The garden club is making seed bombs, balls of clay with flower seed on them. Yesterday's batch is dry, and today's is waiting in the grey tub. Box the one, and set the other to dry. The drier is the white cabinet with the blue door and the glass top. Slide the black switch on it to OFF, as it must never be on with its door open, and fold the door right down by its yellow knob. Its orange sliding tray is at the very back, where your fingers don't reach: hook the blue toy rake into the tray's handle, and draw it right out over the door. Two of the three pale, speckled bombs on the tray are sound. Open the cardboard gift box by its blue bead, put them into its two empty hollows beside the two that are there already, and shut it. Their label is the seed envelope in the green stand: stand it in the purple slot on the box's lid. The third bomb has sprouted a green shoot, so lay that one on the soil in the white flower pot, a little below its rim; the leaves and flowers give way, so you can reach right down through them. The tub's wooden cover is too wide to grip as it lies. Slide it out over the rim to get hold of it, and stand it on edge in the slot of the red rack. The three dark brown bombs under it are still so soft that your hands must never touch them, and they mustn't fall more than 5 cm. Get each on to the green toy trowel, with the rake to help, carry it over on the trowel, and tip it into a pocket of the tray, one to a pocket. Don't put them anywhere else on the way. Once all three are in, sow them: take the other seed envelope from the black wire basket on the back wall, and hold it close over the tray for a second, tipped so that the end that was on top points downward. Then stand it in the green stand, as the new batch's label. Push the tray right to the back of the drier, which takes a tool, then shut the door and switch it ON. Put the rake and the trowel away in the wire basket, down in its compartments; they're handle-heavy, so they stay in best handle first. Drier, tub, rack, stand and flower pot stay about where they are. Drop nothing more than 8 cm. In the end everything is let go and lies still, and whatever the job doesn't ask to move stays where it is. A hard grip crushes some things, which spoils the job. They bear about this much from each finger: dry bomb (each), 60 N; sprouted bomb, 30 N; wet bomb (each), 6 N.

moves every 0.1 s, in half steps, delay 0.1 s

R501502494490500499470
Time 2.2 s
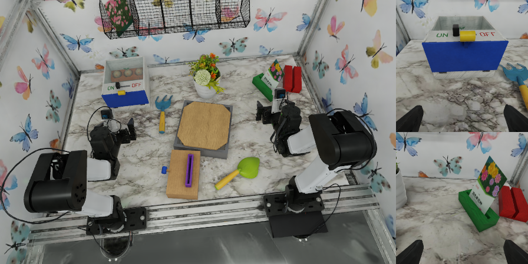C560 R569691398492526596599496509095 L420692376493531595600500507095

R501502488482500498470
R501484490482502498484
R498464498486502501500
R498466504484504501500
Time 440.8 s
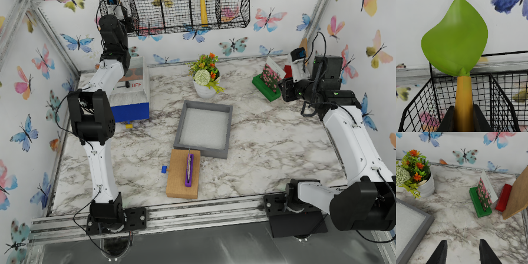C560 R570653388478558578596500527039 L425626459485482597598510517022

L502508496
L503502494
L503500494
L503500494
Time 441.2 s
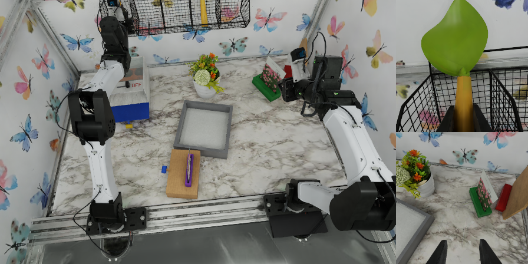C560 R570653388478558578596500527039 L425627459485483597598510517022

L503500494
L503500494
L505500494
L503498494
L503492494
L503490494
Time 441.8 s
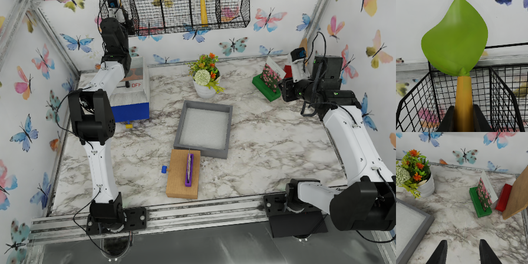C560 R570653388478558578596500527039 L425629459485483597598510517022

L503490494
L503490494
L503490494
L503490494
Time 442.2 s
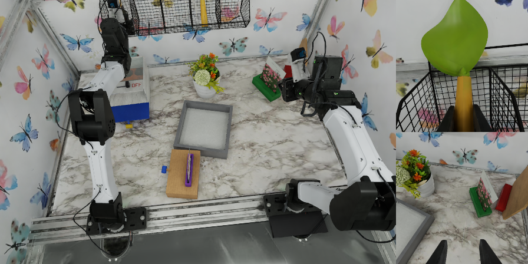C560 R570653388478558578596500527039 L425629459485483597598510516022

L503490494
L502492496
L502492496
L502492496
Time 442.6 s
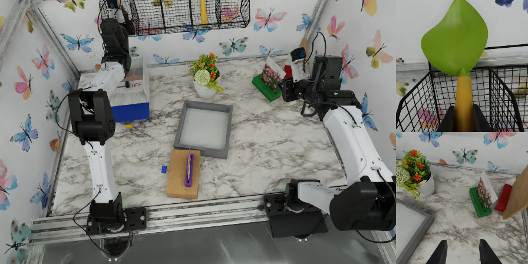C560 R570653388478558578596500527039 L425629459485482597598509516022

L502492496
L502492496
L502492496
L502492496
L502492496
L500492496
L500492498
L500490498
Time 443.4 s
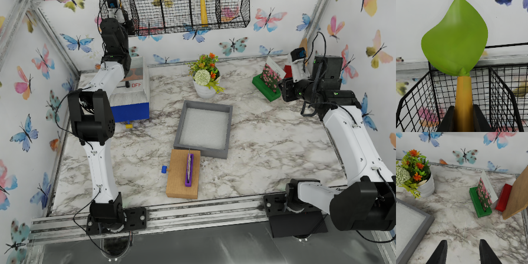C560 R570653388478558578596500527039 L425629459486483598598509516022

L500490498
L500490498502500500533
L500490498502500500533
L500492498502500500527
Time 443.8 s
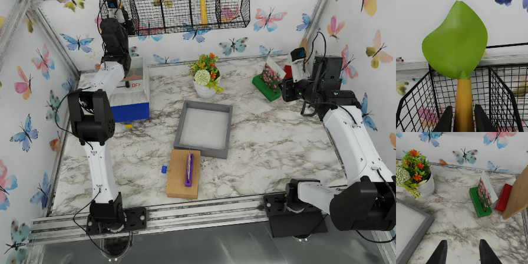C560 R570653388478558578596500527039 L425628458485483597598509516040

L504500500
L504502502
L504502502
L502502502
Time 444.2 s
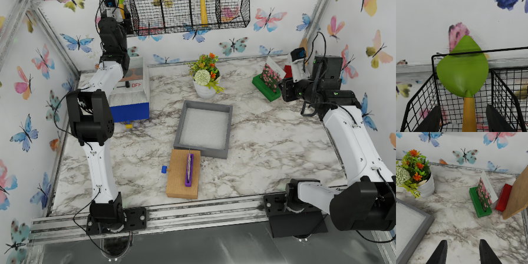C560 R570653388478558578596500527039 L424627458485482597598509517054

L502502502
L502502502
L504502502
L504502502
L506492458504498500500
L508482414510498499500
L511482379508498499500
L500500500500500500500
L500500500500500500500
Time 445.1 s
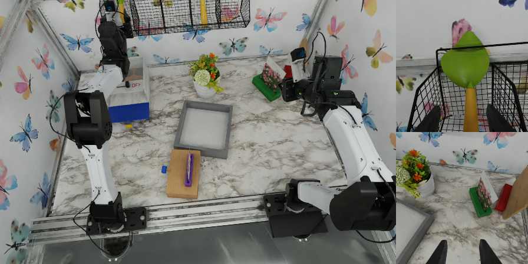C560 R570653388478558578596500527039 L424631451484486598598509517055

L500474548510500501500
L502556522490500501500
L502568522486500501500
L502560522488500501500
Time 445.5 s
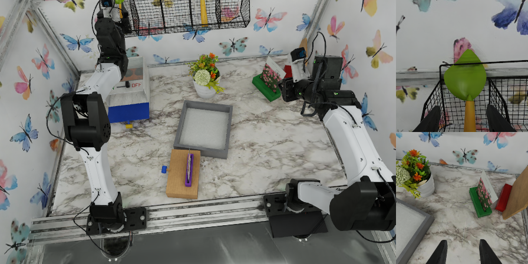C560 R570653388478558578596500527039 L424622452484479596598507518055

L500556520488500501500
L500556520488500501500
L502556520488500501500
L500554520490500501500
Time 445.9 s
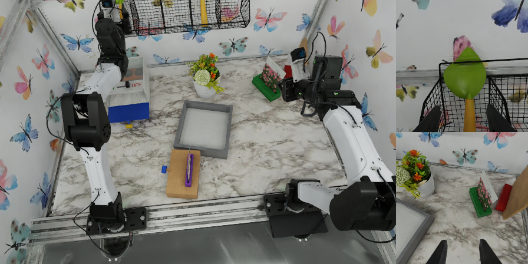C560 R570653388478558578596500527039 L425623452484480597598507517055

L500554520490500501500
L500554520490500501500
L500554520490498501500
L500554520490498501500
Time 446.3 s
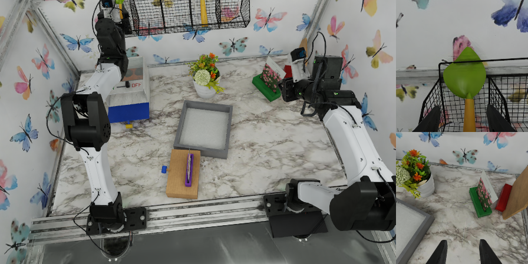C560 R570653388478558578596500527039 L425623452485480597598507517055

L500554520490498501500
L498554520490498501500
L498554520490498501500
L498550518490498501500
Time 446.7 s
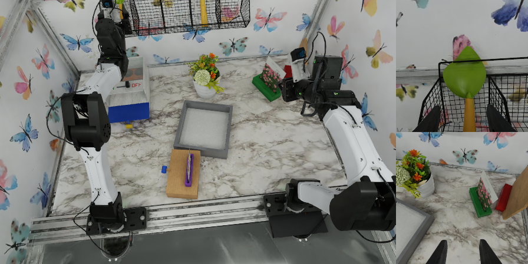C560 R570653388478558578596500527039 L425623452485480597598507517055

L499546516492498501500
L499544516492498501500
L499544516492498501500
L499544516492498501500
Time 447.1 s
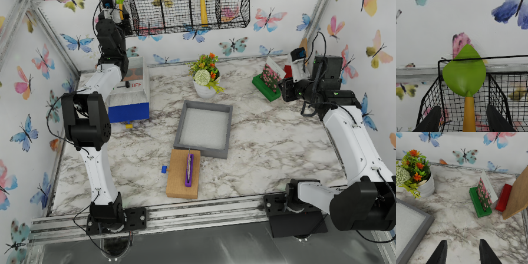C560 R570653388478558578596500527039 L425624452485480597598507517055

L499544516492498501500
L499544516492498501500
L497538514492498501500
L497524508
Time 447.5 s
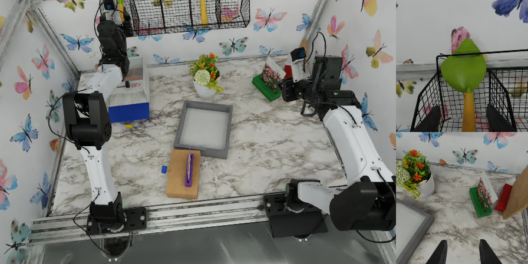C560 R570653388478558578596500527039 L425627453485483597598508517055

L500506502
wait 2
L498496500
L498496500
L498496500
L498496500
L498496500
L500496500
L500494500
L500494498
L500494500
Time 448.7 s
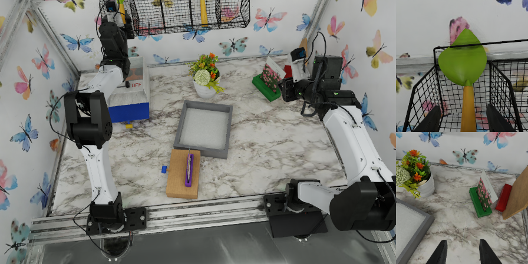C560 R570653388478558578596500527039 L425630454485485598598509517055

L500494498
L500494498
L498494498
L498494500
L500494498
L499482494500500500500
L499468490496500500500
L498442476500500500500
L499416464504500498500
L501408428510500499500
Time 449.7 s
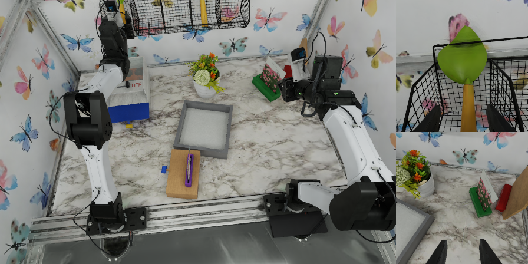C560 R570653388478558578596500527039 L425631454484488598598510517055

L504400396516500499500
L506416374514500499500
L508422372516500498500
L510448374508500497500
